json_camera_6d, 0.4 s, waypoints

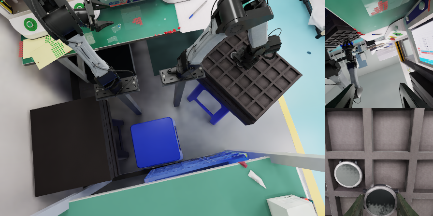R 409 -235 917, 17 4 98, 68 72 -15, 46. L -227 -398 754, 91 -25 34, -21 -97 -13, 66. Camera 799, -4 -21 -98
{"right": {"position": [0.409, -0.235, 0.917], "rotation": [0.717, -0.690, -0.099, 0.675, 0.723, -0.148], "gripper": 0.046}, "left": {"position": [-0.227, -0.398, 0.754], "rotation": [-0.360, -0.042, 0.932, -0.215, -0.968, -0.127], "gripper": 0.066}}

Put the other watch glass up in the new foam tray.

{"right": {"position": [0.429, -0.236, 0.920], "rotation": [0.711, -0.685, -0.158, 0.669, 0.728, -0.149], "gripper": 0.035}, "left": {"position": [-0.227, -0.398, 0.754], "rotation": [-0.362, -0.043, 0.931, -0.213, -0.969, -0.128], "gripper": 0.066}}
